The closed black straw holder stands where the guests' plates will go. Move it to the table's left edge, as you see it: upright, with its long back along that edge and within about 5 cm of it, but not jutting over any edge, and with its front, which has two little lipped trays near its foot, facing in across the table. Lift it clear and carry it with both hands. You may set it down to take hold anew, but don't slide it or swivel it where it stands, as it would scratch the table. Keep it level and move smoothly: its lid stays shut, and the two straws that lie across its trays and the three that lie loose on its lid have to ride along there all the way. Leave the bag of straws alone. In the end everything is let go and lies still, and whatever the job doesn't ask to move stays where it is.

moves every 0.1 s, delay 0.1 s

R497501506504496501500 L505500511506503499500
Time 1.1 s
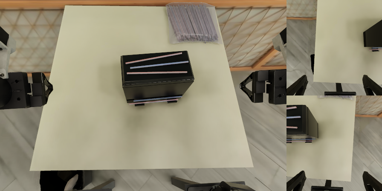C567 R573591294494588546600503508093 L439592290498589546600499506093

R493501513507493502500 L510499522512506498500
R489505519511488504500 L519503531519510495500
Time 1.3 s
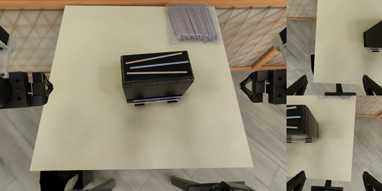C567 R573591295493588546600503509093 L438593291498588547600499506093

R485505524516484506500 L528503535525515493500
R483508525519481507500 L536507534530518492500
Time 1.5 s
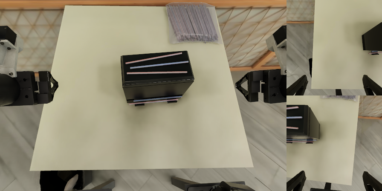C567 R572594297489587547599505513093 L441596295502586552600496502093

R481509527521479508500 L540508534533521491500
R480510527522479508500 L541509531533521491500
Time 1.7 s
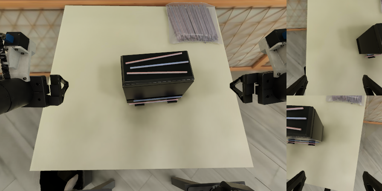C567 R570598299482584551598508521093 L445602298510580559600492494093

R480510527523479508500 L540507529533521492500
R481510525523479508500 L539505524533520492500
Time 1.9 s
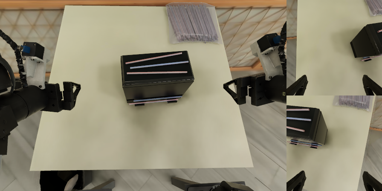C567 R568603302474580554595511529093 L451608300519572567598488485093

R482509523523479508500 L538504520533520493500
R483508521523480507500 L536500516532518493500
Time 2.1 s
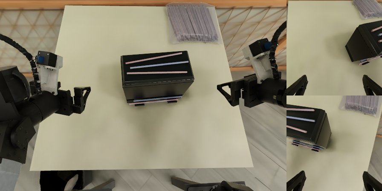C567 R566608304466575556592513538093 L456614302527564572596487476093

R482507519523481507500 L535498513532518493500
R483507516522481506500 L533494511531516494500
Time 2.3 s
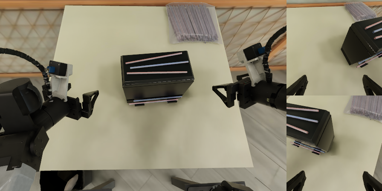C567 R564613306459570558588514545093 L461620303535555576593487467093

R484506515522482506500 L531493508529516494500
R485506513521483506500 L530489507528515494500
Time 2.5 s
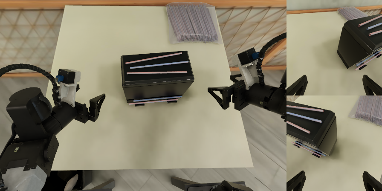C567 R562616308452565560584513553093 L465624303541547578591488459093

R486509512519484506500 L528489506527514494500
R487509510518485506500 L527491504525513494500
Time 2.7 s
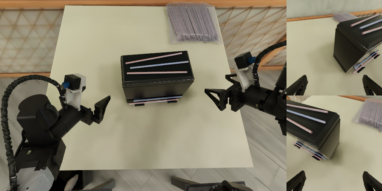C567 R560619309446559560580512559093 L469626303547538580588490453093

R487508508517485506500 L526490503524512495500
R488507506517485506500 L524486503524512495500
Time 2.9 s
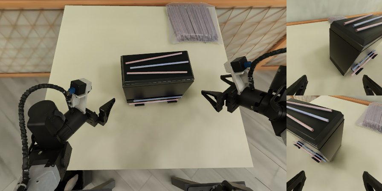C567 R559623310441554560576511564093 L472630303552531580585491448093

R488507505517486506500 L523483503524511496500
R488508503517486505500 L522484502522511496500
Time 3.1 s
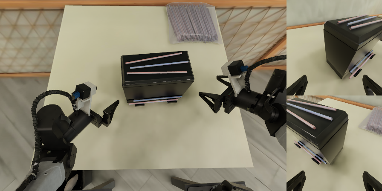C567 R557626310437549559572510569093 L475632304556525579582493444093

R488508502516487505500 L523486501521511496500
R489507501514488505500 L520489500518510496500
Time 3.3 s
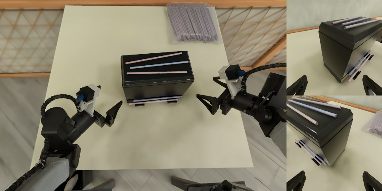C567 R556629310432545558568508573093 L478633304560519578580495440093

R491506499512489505500 L518491500514509496500
R493504498510491504500 L515490499512507497500
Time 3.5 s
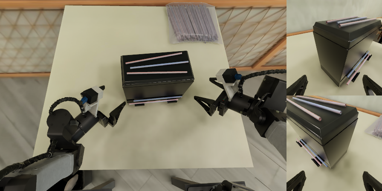C567 R554632310429541557565506576093 L481635305563514576577496437093

R494503497508493504500 L513490499509506498500
R495501497506495503500 L510493499506505498500
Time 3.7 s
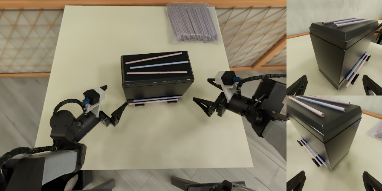C567 R554633310427539556562505578093 L483635305565511575576498435093

R496501497504496503500 L507496499504504499500
R497499498503497502500 L506497498502504499500
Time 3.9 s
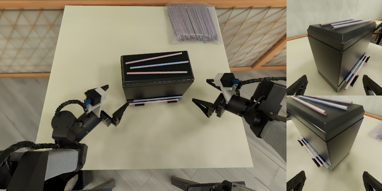C567 R553634310426537556561504579093 L483635305566509575575499434093

R497499498502497502500 L505496498502503499500
R497499497502497502500 L505495498502503499500
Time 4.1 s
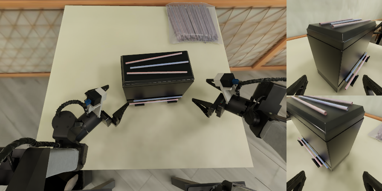C567 R553634310425537556561504579093 L483636305566509575575499434093

R497499497502497502500 L505495498502503499500
R497499497502497502500 L504496498502503499500
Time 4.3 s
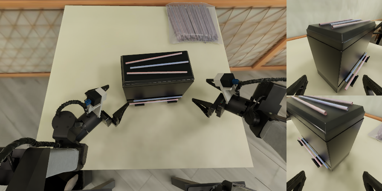C567 R553634310425537556561503579093 L484635305566509575575499434093

R497499497501497502500 L504496498502503499500
R498499497501498502500 L504497499501503499500
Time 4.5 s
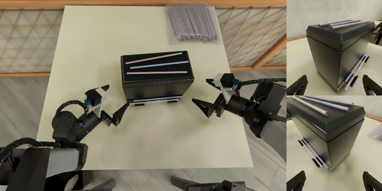C567 R553634310425536555560503580093 L484635305567508574574500433093

R499499498 L503498499
L502498500
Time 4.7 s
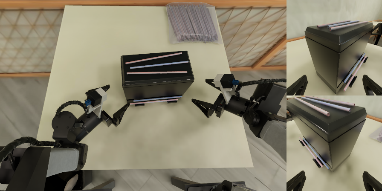C567 R553634310424535554559503581093 L484635305568508573574499432093

hold
L500499502
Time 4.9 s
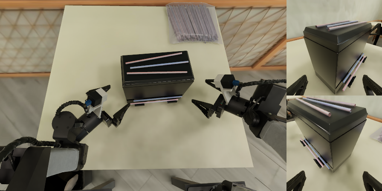C567 R553634309423534554559504581093 L485635304568508573573499432093

L500499502
L500499502
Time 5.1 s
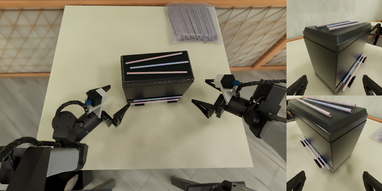C567 R552634309423534554559503581093 L485634304568507572573499431093

hold
hold
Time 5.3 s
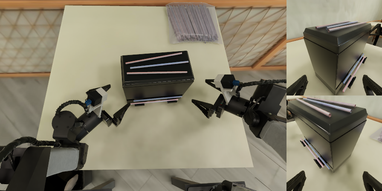C567 R553634309423534554559503581093 L485634305569507572573499431093

hold
R498500504500499500500 L500501503
R495500508500497500500 L501501506
R488500513500495500500 L505501510500501500500
R482496518501493499500 L508501513500502501500
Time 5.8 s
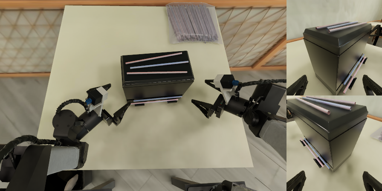C567 R552635310423535553558505581093 L485634306569507572572500431093

R475492520502491499500 L510502514
R473492521502492499500 L512502514499502501500
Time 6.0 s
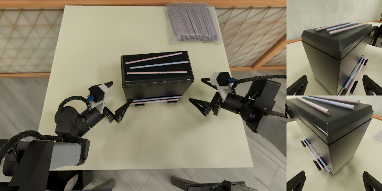C567 R549635312420535550554505584093 L487633308570506571571500430093

R477494518501494499500 L511505512
R480496516501496499500 L508507511
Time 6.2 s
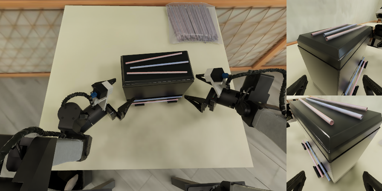C567 R545634314418534545549504587093 L490633310572505569569501428093

R487497512 L505507508497499501500
R491497510 L503507506497498501500
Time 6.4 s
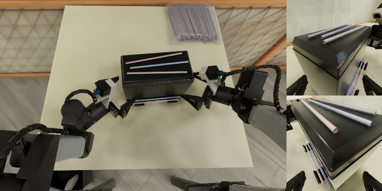C567 R542634315416534543547504588093 L492633311573505568568501427093

R495497508 L501506504498498501500
R497497507 L499506503498497501500
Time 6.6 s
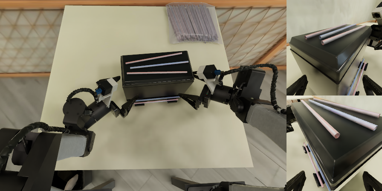C567 R540634316416534542546503589093 L493633311574506568568501426093

R499498507 L498506503498497501500
R499498506 L497504503498497501500
